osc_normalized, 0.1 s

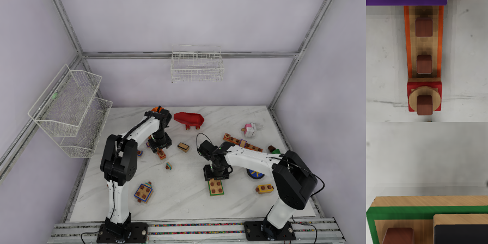R 217 -98 49, 1 1 -100, 8 -100 -1, 63. L 363 164 76, 0 0 -100, 50 -87 0, 55. Camera -127 62 878, 65 -1 -76, -2 -100 0

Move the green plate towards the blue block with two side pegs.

[-0.016, 0.083, -0.006, -0.005, 0.001, -0.008, 0.54, 0.000, 0.000, 0.000, 0.000, 0.000, 0.000, -0.18]
